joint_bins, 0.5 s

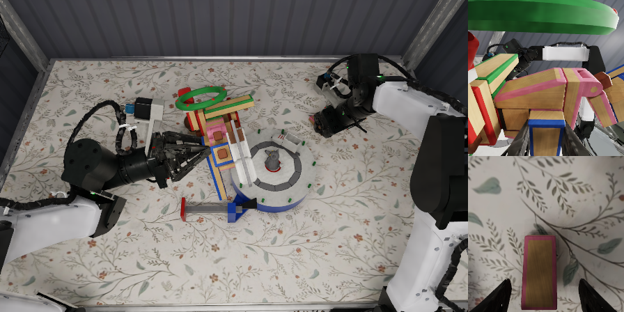R joints 2 123 90 -37 -8 -25, 483 -268 29, 34 16 -93, 46 -89 1, 69. L joints -21 91 30 74 55 -44, 287 46 236, 22 -97 13, -84 -12 53, 31. Camera 3 4 709, 49 -2 -87, -1 -100 2

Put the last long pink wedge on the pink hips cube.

128 128 127 130 128 128 185 128 128 128 128 128 128 0
